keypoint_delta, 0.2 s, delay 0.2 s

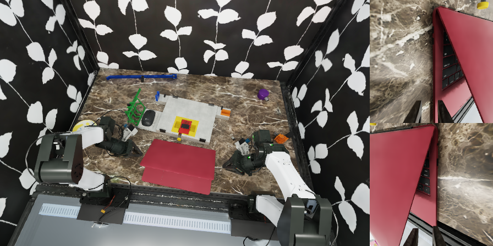R 186 815 307, -65 76 9, 73 65 -23, 16. L -195 866 385, 71 71 0, 70 -70 -15, 17. Camera 909, 1 84 54, 100 -2 0

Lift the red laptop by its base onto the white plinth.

R500533501493491505484488512 L500500500497503501503497500
